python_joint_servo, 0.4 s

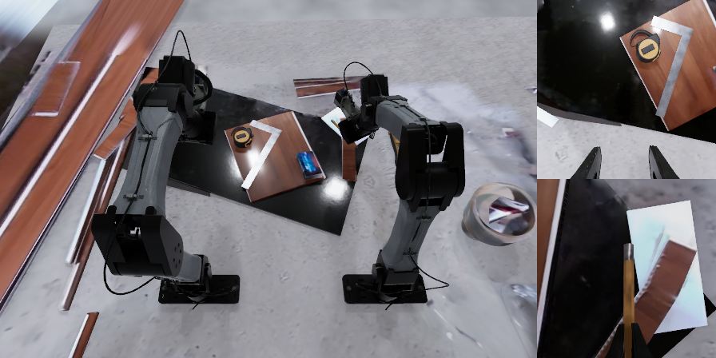R joints 2 110 76 -32 -11 -23, 443 -177 70, 39 21 -90, 48 -88 0, 7. L joints -2 81 83 -69 3 5, 318 212 236, 40 -6 -91, -13 -99 1, 41. Camera -165 38 874, 49 2 -87, 0 -100 -2
right.servo_j([0.042, 1.924, 1.329, -0.559, -0.195, -0.409])
right.gripper.move(0.007)
left.servo_j([-0.029, 1.413, 1.457, -1.199, 0.051, 0.084])
left.gripper.move(0.041)

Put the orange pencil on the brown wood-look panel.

right.servo_j([0.218, 1.909, 1.406, -0.547, -0.082, -0.168])
right.gripper.move(0.000)
left.gripper.move(0.042)
